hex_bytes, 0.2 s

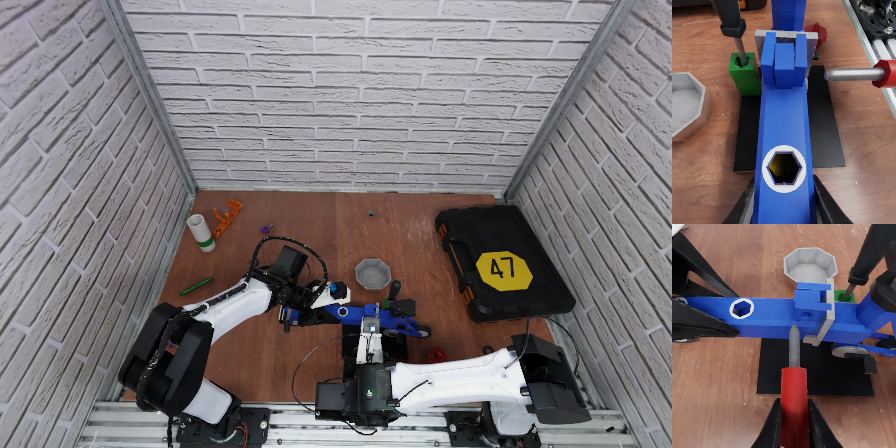R 80 761 249, 3 66 75, 100 0 -4, 17. L 13 792 349, 77 64 -4, -5 0 -100, 34. Camera 891, 1 78 63, 100 -2 0

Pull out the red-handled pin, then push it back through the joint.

7FE7FD7FB800800800FFF800800800800800800FFF
